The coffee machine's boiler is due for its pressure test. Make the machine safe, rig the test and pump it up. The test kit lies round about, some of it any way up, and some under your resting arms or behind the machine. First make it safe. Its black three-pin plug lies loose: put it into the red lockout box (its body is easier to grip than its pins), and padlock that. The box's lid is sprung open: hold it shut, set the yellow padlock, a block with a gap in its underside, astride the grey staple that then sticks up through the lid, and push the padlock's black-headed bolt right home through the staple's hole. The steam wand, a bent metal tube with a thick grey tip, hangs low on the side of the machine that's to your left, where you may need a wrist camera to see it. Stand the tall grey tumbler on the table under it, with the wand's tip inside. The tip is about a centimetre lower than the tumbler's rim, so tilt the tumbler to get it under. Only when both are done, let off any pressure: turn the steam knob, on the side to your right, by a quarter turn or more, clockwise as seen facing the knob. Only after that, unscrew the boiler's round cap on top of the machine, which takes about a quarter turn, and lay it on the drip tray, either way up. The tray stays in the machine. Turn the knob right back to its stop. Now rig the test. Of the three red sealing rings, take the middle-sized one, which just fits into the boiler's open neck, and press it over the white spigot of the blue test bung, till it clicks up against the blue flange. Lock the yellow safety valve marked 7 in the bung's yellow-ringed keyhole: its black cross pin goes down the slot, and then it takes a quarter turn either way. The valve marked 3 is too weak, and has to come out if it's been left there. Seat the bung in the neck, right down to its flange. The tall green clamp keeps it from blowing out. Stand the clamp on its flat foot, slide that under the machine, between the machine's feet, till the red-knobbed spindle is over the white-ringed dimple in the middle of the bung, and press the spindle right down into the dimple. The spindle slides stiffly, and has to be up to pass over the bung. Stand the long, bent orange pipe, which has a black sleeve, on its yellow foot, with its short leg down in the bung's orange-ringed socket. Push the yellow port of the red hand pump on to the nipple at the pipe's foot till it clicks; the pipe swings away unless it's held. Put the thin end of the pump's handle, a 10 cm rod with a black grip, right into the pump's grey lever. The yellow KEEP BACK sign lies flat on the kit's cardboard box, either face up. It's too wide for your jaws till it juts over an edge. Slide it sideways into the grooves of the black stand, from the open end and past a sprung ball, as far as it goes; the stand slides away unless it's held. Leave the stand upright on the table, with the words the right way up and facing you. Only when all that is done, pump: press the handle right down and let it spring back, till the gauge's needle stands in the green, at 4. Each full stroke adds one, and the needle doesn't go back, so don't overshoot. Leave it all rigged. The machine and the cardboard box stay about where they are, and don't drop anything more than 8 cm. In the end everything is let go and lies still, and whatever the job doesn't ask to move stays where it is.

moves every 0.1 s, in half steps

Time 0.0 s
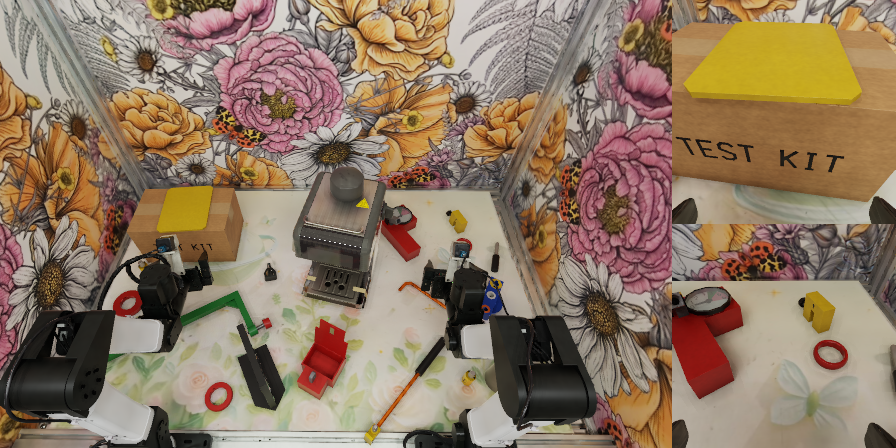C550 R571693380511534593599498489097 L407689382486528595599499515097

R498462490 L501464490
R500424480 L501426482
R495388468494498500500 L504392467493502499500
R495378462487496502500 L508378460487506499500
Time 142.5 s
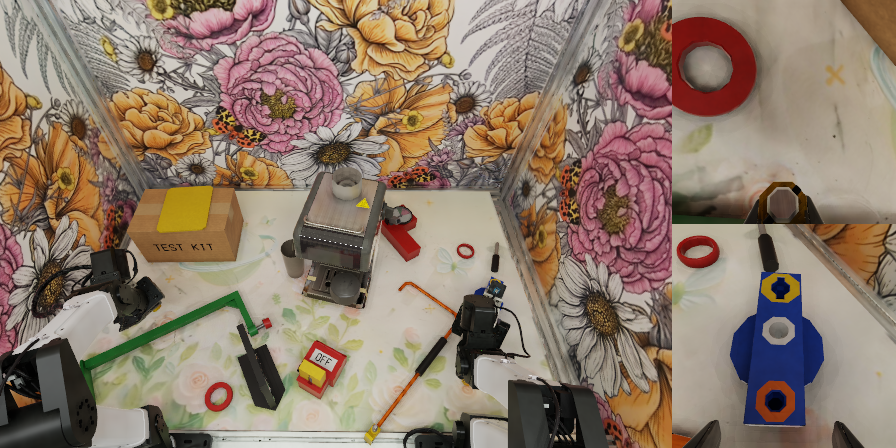C550 R590707352545559567584496447062 L390701355487589543569477568022

R513474524528496494500 L522476454490466482490
R503460523525496494500 L523474456490466482490
R503470514518498495500 L522472457490466482490
R502482504511500497500 L525474457490466482490
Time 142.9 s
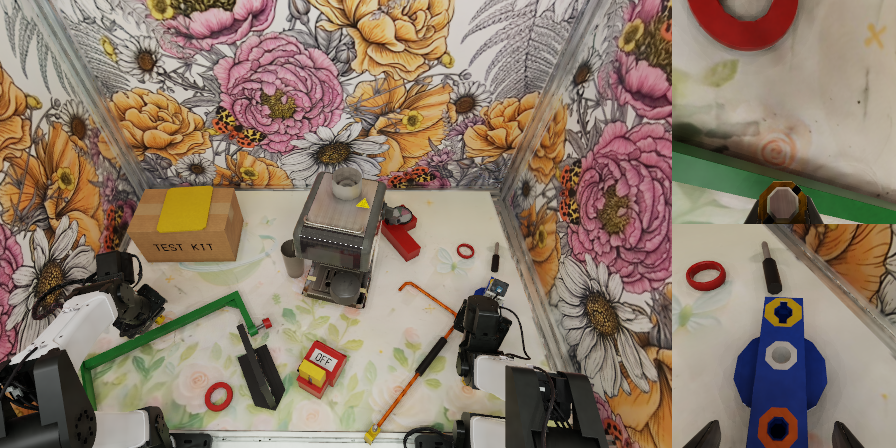C550 R591705355545552573585499448062 L394702347491594532555478580022

R501486501508500497500 L526474456488466480490
R503490500507500498500 L527476454488466480490
R503492500 L529478453488468480490
R503492500 L534480450487466476490
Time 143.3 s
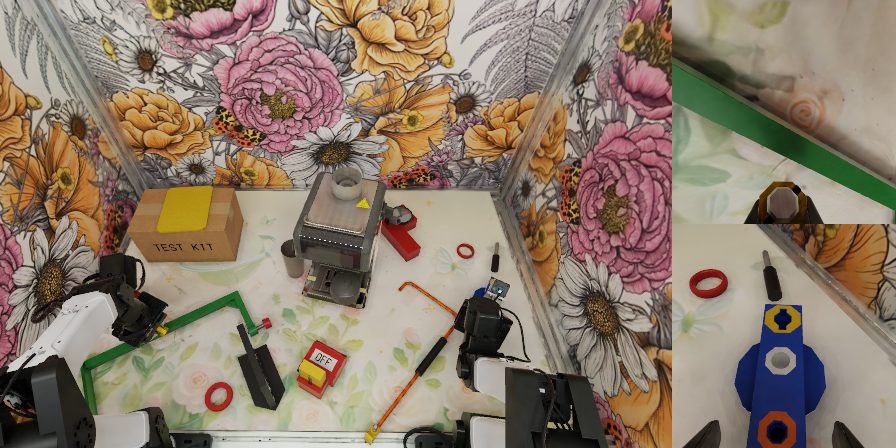C550 R591703356545550574585500448062 L398702340495598521540482590022

R500496500 L540480444485464475490
L543482438482460472490
L545484435481460471490
R500504497 L544490437481460471490
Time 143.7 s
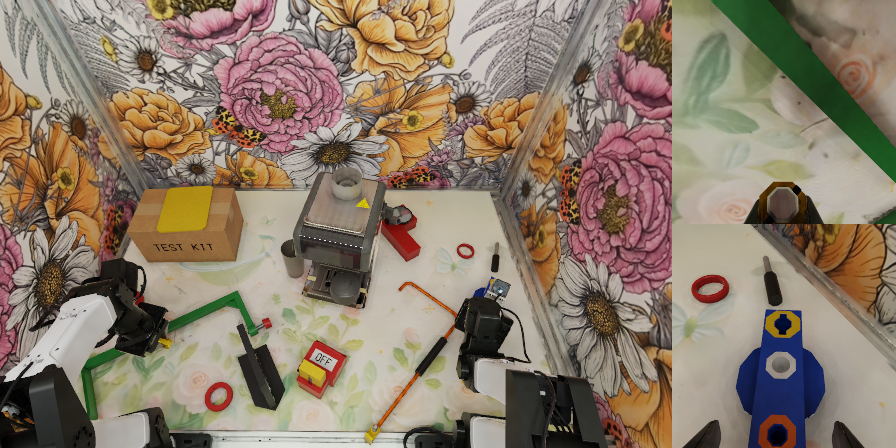C550 R591703356545549575585501448062 L403701333503599512523488596022

R500504497 L544494437481462471490
L541500440483466475490
L537504441484470476490
L530506451487476482490
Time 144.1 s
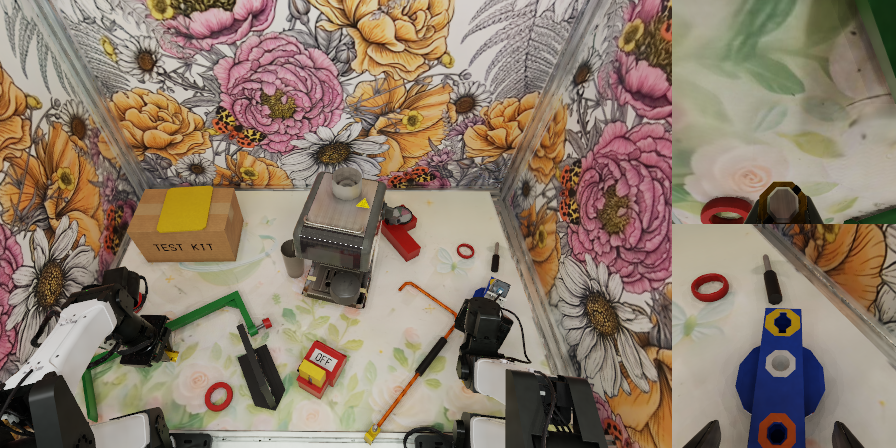C550 R591703356545549575585501448062 L409702324514599503506496600022

L525508460488478483490
L518510470493484487490
L514512477496486490490
L510514484498490493490
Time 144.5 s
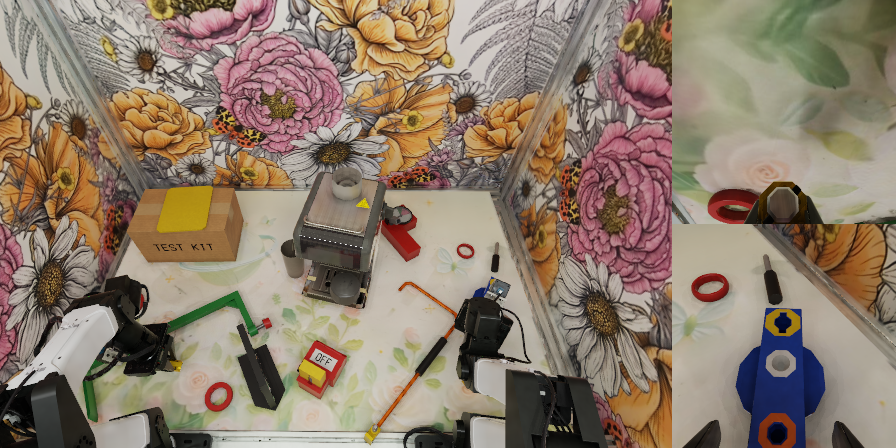C550 R591703356545549575585501448062 L411705320518598499499501600022

L507514490501494496490
L503512497504494496490
L501514499504496496490
L503514500503496497490
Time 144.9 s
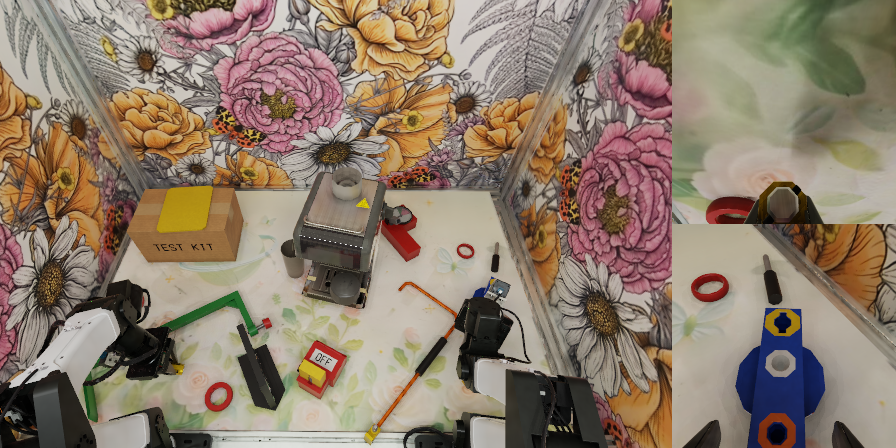C550 R591703356545549575585501448062 L411708320519598499498502600022

L503514500
L503508500
L503502497
L503500497
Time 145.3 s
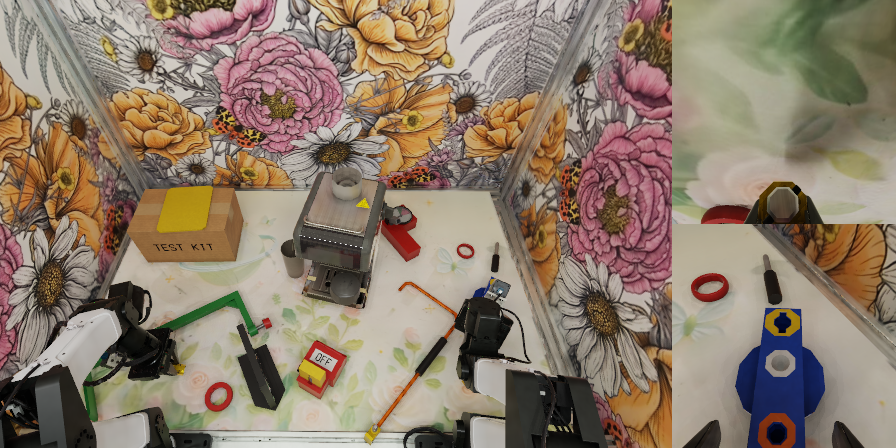C550 R591703355545549575585501448062 L411709320519598499498501600022

L504498496
L504498496
L504498496
L504498496
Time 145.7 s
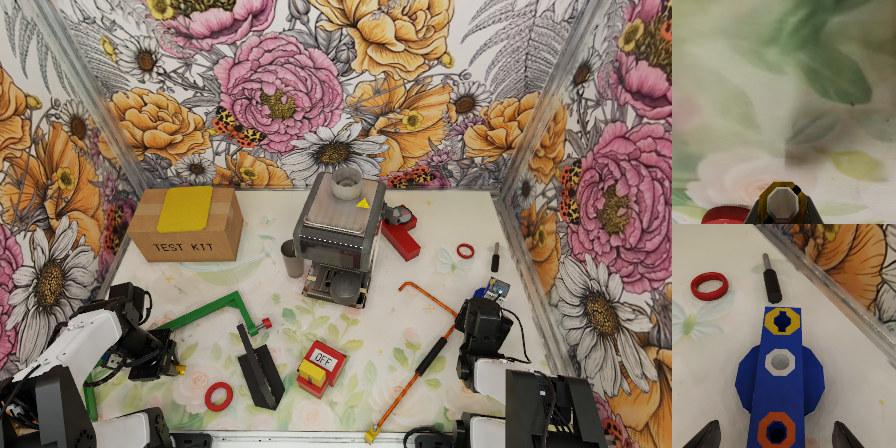C550 R591703355545549574585500448062 L411710320520598499497502600022

L503496497
L501496499
hold
hold
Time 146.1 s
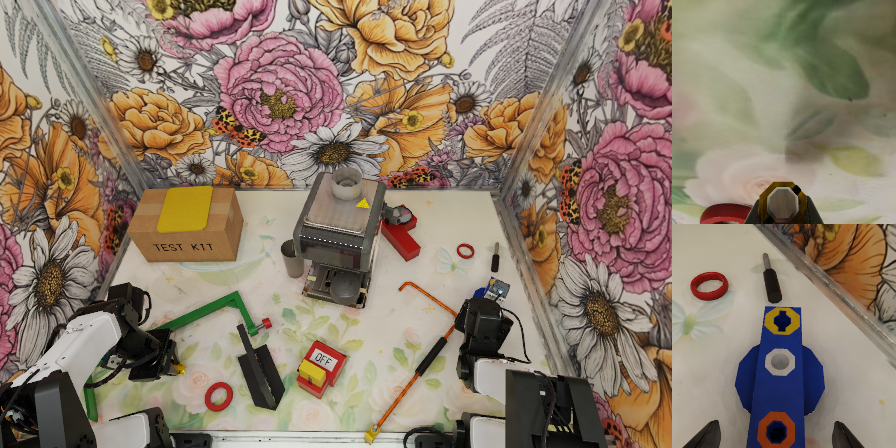C550 R591703355545549574585500448062 L411709320520598501497500600022

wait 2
L500508497
L500514497500500503490
L501518499500500506490
L499520504502500507490
L496518510504500507490
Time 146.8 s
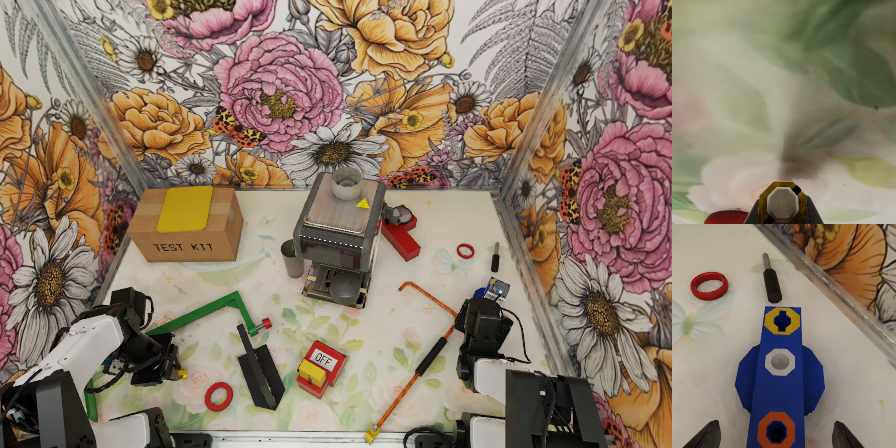C550 R591703355545549574585500448062 L412712318520598499495502600022

L495518511504500507490
L495514511503502506490
L495510511503502506490
L496506510503504506490
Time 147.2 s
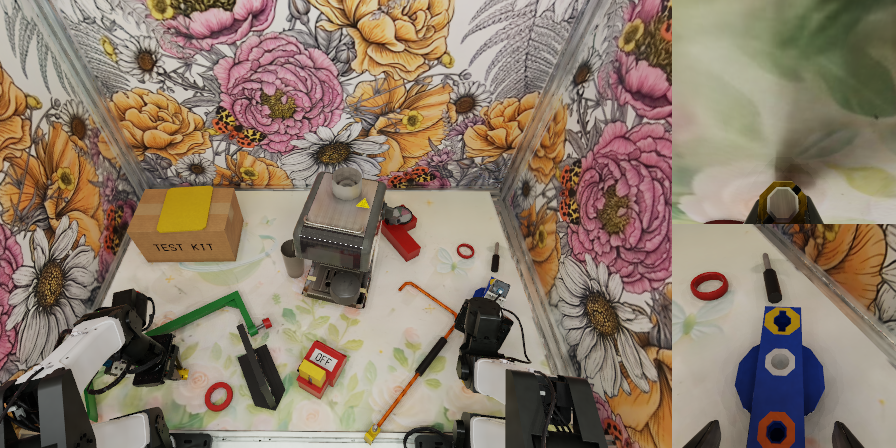C550 R591703355545549574585500448062 L412713319520598501494500600022

L496506507502504504490
L494506506
L494504506
L496504504
